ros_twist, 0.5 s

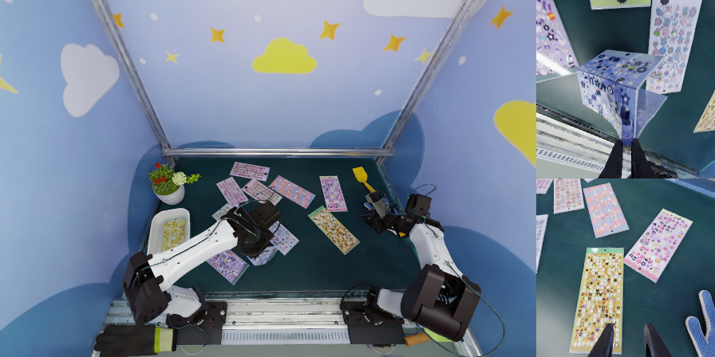R 304 -322 151, 61 44 -66, 58 -82 -1, 28. L 178 79 157, 15 -18 -97, 65 -72 24, 9. Camera -123 65 893, 64 -1 -77, 0 -100 1

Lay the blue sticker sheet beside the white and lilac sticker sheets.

right_twist: {linear: {x: 0.000, y: 0.000, z: 0.000}, angular: {x: 0.00, y: 0.00, z: 0.00}}
right_gripper: {position: 0.028}
left_twist: {linear: {x: 0.085, y: 0.047, z: -0.054}, angular: {x: 0.00, y: 0.00, z: 0.00}}
left_gripper: {position: 0.002}
